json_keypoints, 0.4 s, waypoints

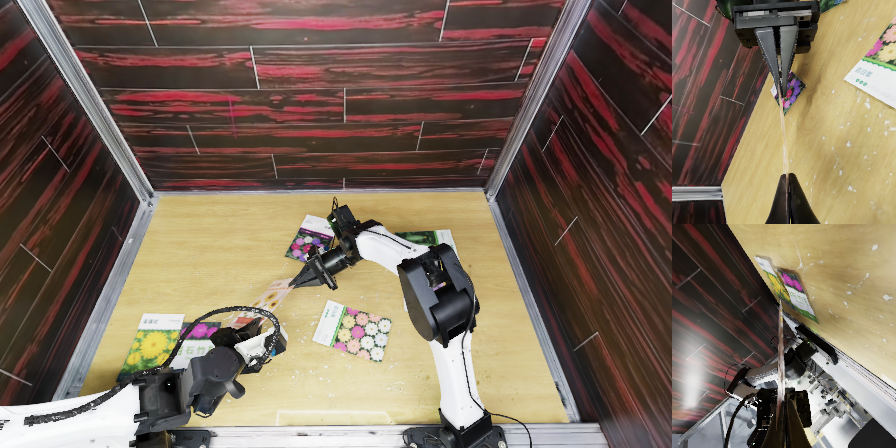R 311 38 145, -35 88 -33, -46 -47 -75, 3. L 208 106 166, 88 -32 -34, -46 -44 -77, 3. Camera -115 -64 883, 63 0 -77, -1 -100 -1
{"right": {"points": [353.0, -67.4, 184.8, 315.9, 43.1, 154.0, 305.3, 32.3, 136.7]}, "left": {"points": [101.6, 144.6, 207.0, 202.4, 100.9, 157.2, 213.0, 111.2, 175.3]}}

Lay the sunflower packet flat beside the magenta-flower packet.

{"right": {"points": [352.8, -67.2, 185.5, 325.3, 52.7, 169.6, 296.0, 23.1, 122.1]}, "left": {"points": [101.0, 144.8, 208.4, 201.9, 99.7, 160.7, 211.2, 108.5, 176.1]}}
